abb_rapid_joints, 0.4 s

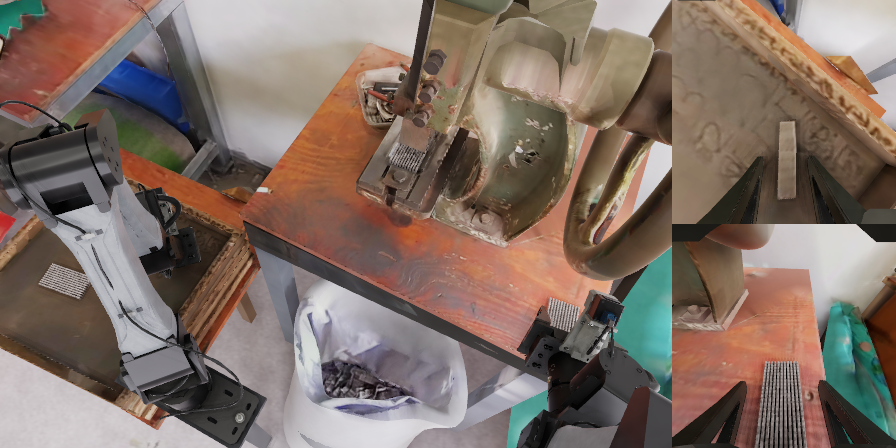R joints -9 95 9 59 -12 -6, 332 -236 30, 89 7 -45, 8 -100 1, 76. L joints 48 122 24 38 3 4, 211 438 -122, 37 33 -87, 68 -74 1, 47. Camera -19 -27 726, 43 22 -87, 45 -89 0
T_ROB_R: MoveAbsJ [-8.8,95.1,8.5,59.4,-11.6,-6.5], vmax, fine, tool0;
T_ROB_R: g_MoveTo 76.0;
T_ROB_L: MoveAbsJ [47.5,122.1,23.9,37.7,3.3,4.0], vmax, fine, tool0;
T_ROB_L: g_MoveTo 47.3;

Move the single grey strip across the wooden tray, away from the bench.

T_ROB_R: g_MoveTo 75.7;
T_ROB_L: MoveAbsJ [47.5,122.4,23.9,37.7,3.3,4.0], vmax, fine, tool0;
T_ROB_L: g_MoveTo 42.2;
